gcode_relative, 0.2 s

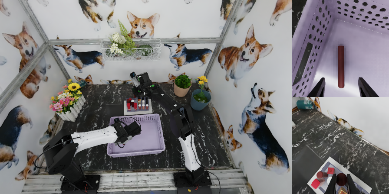R 531 16 186, 60 51 -62, 65 -76 1, 17. L 236 98 70, 45 19 -87, 38 -93 0, 53. Camera -129 -44 889, 64 -2 -77, -3 -100 0

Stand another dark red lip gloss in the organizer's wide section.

T1 G91 G1 X0.0 Y-0.1 Z-4.3 A0.0 B0.0 C0.0 S2.1
T2 G91 G1 X0.0 Y0.0 Z0.0 A0.0 B0.0 C0.0 S53.7
